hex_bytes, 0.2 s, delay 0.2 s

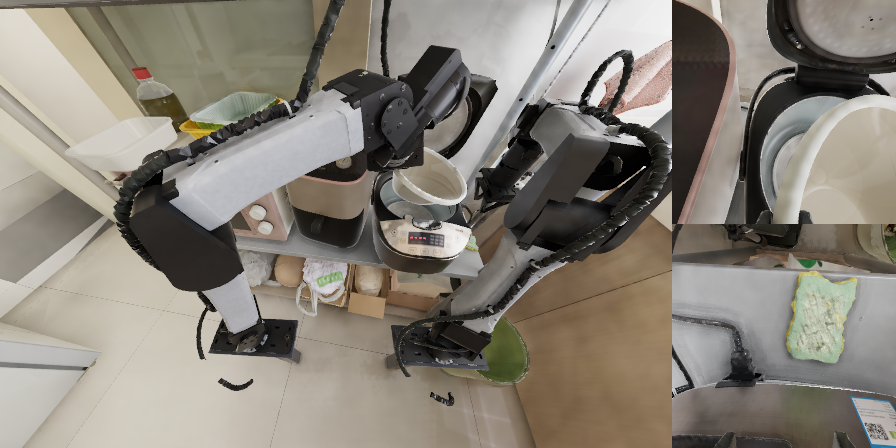R 418 395 405, 3 100 9, -11 9 -99, 48. L 123 232 393, 23 60 76, 97 -19 -15, 14. Camera 557, -2 76 65, 100 3 0

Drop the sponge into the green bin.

7FD82B9447C98038344D87D68568BC82E7D283DFFF
